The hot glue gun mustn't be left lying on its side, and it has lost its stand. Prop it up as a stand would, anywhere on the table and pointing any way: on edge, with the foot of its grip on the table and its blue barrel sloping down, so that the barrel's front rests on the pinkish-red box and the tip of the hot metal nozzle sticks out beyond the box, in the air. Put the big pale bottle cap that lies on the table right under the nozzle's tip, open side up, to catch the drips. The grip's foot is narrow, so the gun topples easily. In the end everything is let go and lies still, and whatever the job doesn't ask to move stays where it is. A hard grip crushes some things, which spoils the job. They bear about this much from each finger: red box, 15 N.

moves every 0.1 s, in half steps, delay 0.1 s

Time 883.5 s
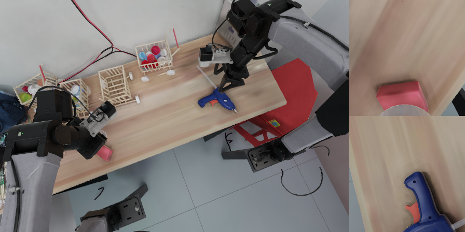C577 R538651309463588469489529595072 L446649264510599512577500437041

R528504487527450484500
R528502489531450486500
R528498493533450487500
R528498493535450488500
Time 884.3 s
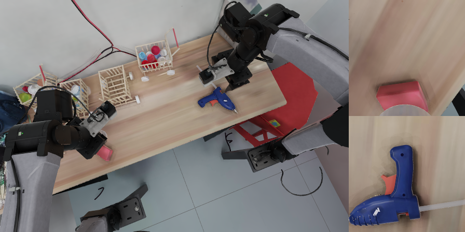C577 R540653309479597486450502587072 L446650264510599512577500437041

R520504492507484490500
R519504487503490490500
R519502484500492491500
R519500484498492490500
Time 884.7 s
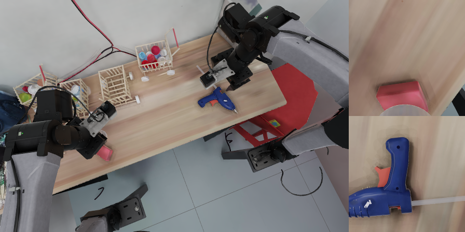C577 R541653310481598489447499585072 L446650264510599512577500437041

R516500485497494492500
R514500485496496494500
R511500485495498496500
R511500487495500496500
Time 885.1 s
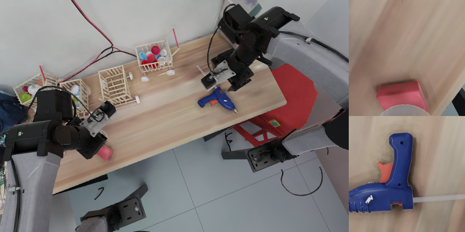C577 R542653309483598489444499583072 L446650264510599512577500437041

R506500492
R503502495
hold
hold
